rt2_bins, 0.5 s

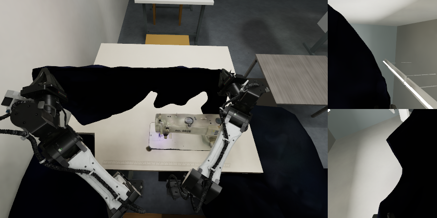R 395 -278 477, 98 21 -4, -11 32 -94, 9. L 252 320 599, 94 27 22, -24 5 97, 8. Camera -83 -32 953, 52 0 -85, 2 -100 2

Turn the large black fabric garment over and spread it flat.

0 144 123 75 116 133 135 255 131 123 49 115 136 135 255
